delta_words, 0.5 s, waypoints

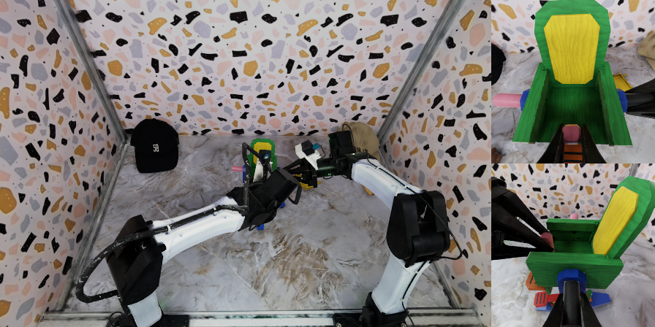R 143 652 526, -96 26 2, 2 0 100, 13. L 63 642 489, 3 50 86, 100 0 -3, 15. Camera 867, 2 76 65, 100 -3 0

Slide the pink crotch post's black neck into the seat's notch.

R right 2 up 1 away 3 tipaway 0 close 13 L away 2 tipaway 0 close 15
